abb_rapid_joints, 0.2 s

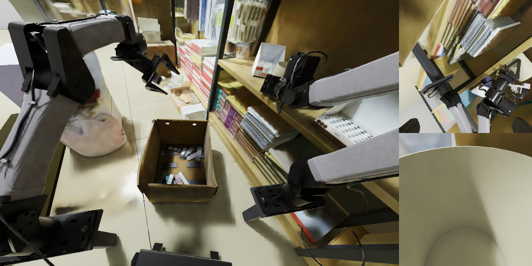R joints -6 78 30 29 25 9, 377 -426 24, 80 -52 -31, -55 -84 -1, 91. L joints -18 151 150 -88 61 -49, 427 19 14, -28 -83 -49, 61 -54 58, 91. Camera -68 2 277, 64 -16 -75, -15 -98 8
T_ROB_R: MoveAbsJ [-6.2,78.2,30.2,28.7,25.5,8.5], vmax, fine, tool0;
T_ROB_R: g_MoveTo 90.9;
T_ROB_L: MoveAbsJ [-18.0,150.6,149.8,-88.2,61.5,-49.0], vmax, fine, tool0;
T_ROB_L: g_MoveTo 90.6;

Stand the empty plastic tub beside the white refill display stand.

T_ROB_R: MoveAbsJ [-3.5,69.7,31.7,15.5,29.6,10.2], vmax, fine, tool0;
T_ROB_R: g_MoveTo 92.0;
T_ROB_L: g_MoveTo 92.0;
